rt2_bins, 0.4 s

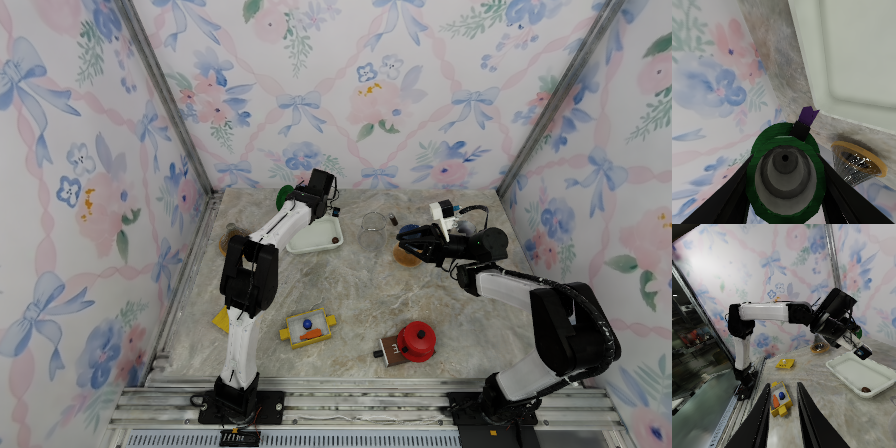R 308 -82 284, 5 99 10, 94 -1 -35, 28. L 549 203 156, 68 37 -62, -72 23 -65, 58. Camera -120 83 879, 63 0 -78, 0 -100 1

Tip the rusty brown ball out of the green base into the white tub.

0 128 128 128 128 128 128 179 133 132 123 75 145 118 207
